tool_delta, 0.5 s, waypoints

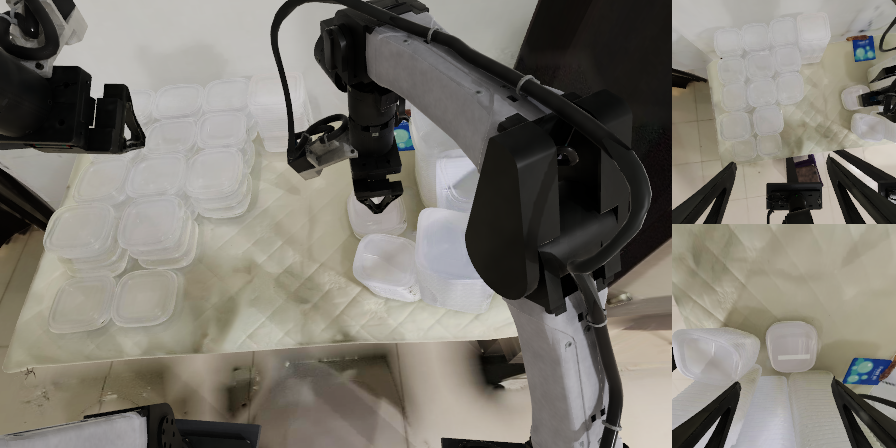R 32 472 388, 2 100 4, -12 -4 99, 92. L -266 281 301, 2 88 47, 100 1 -6, 92. Camera 597, -4 83 55, 100 5 0

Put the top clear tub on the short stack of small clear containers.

R497499516503498497500
